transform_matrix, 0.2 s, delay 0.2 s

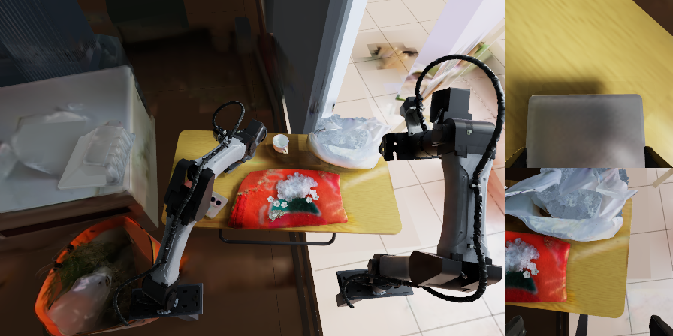R 270 -350 317, 49 1 -87, 0 -100 -2, 93. L 467 105 36, 45 35 -83, 62 -78 1, 84. Camera -141 48 968, 51 -2 -86, -8 -100 -2
right matrix: 0.870 0.000 0.493 0.270 -0.008 -1.000 0.014 -0.350 0.493 -0.016 -0.870 0.317; gripper: 0.093
left matrix: 0.645 0.621 0.445 0.467 0.516 -0.784 0.346 0.105 0.564 0.007 -0.826 0.036; gripper: 0.084

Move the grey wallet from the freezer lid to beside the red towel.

right matrix: 0.870 0.000 0.494 0.270 -0.008 -1.000 0.014 -0.350 0.493 -0.016 -0.870 0.317
left matrix: 0.646 0.620 0.444 0.464 0.501 -0.784 0.367 0.106 0.576 -0.015 -0.817 0.023; gripper: 0.060
